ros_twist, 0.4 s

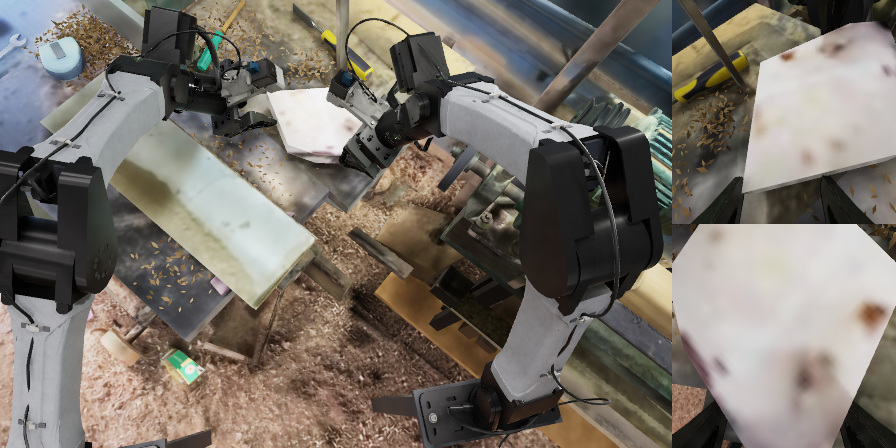R 434 -165 44, 28 40 -87, 74 -67 -7, 78. L 517 -25 56, 12 -81 -58, -98 1 -20, 55. Camera 57 1 729, 33 -14 -93, -17 -98 9

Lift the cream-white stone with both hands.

right_twist: {linear: {x: -0.031, y: 0.031, z: 0.045}, angular: {x: 0.12, y: -0.06, z: 0.16}}
right_gripper: {position: 0.067}
left_twist: {linear: {x: -0.056, y: 0.014, z: 0.058}, angular: {x: -0.11, y: 0.06, z: 0.04}}
left_gripper: {position: 0.054}
